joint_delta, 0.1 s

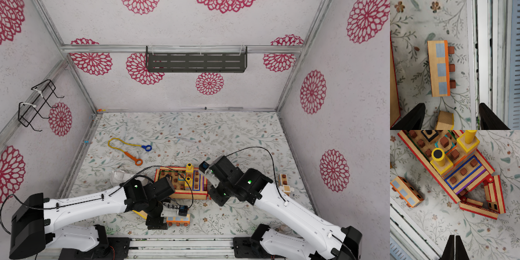R joints 47 60 56 -61 -1 0, 162 -129 173, 30 32 -90, 73 -68 0, 3. L joints -62 77 50 -49 13 29, 87 56 86, -8 -29 -95, -100 8 6, 67. Camera -130 -65 890, 63 1 -77, 0 -100 -1

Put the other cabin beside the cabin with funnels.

R500500500500500500499 L485541507534466463501
